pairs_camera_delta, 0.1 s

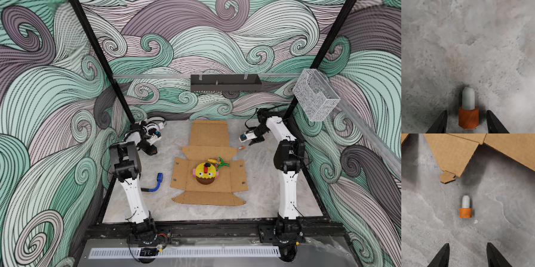R 303 50 1022, -32 55 77, -35 -83 44, 40. L -305 113 1056, 25 40 88, 77 47 -44, 42. Camera 890, -1 -65 -76

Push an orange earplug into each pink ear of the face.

R: position x=-7 y=+11 z=+14 rotation rx=+0.2 ry=+2.2 rz=+2.7 grip=+1 | L: position x=-1 y=+2 z=+1 rotation rx=-0.4 ry=+0.0 rz=+0.2 grip=+1
